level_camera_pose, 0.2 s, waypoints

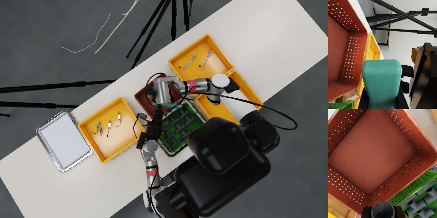R -5 1094 182, 3 100 2, 100 -3 -8, 23. L -22 1091 134, 8 18 98, 2 -98 18, 28. Camera 1271, 0 99 11, 100 0 0
R499773295503600502600497492023 L495773284508518598502402518028

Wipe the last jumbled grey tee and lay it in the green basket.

R499773295503600502600497492000 L492773284508518598502402518000
